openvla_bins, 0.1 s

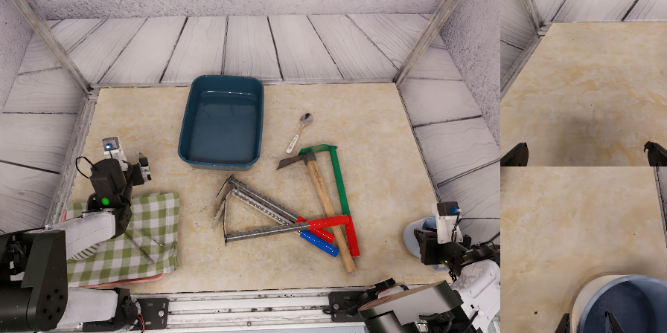R 444 170 718, -2 -25 97, 100 -7 1, 26. L -361 -20 805, -26 -57 78, 97 -16 21, 93. Camera 796, 1 -46 -89

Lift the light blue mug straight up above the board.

128 128 128 128 128 128 0 128 128 128 128 128 128 255
